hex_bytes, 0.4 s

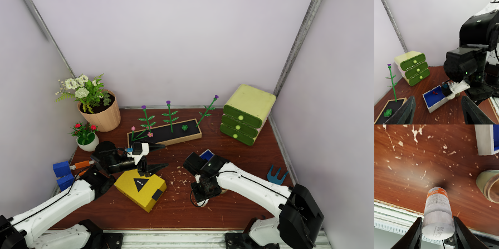R 53 776 265, -7 100 0, 94 6 33, 41. L -95 585 341, 98 3 22, 21 19 -96, 63. Camera 877, -1 77 64, 100 2 0

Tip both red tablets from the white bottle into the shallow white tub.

7FD7FE8687F97F17F29EA7D57C182581C7B469046B
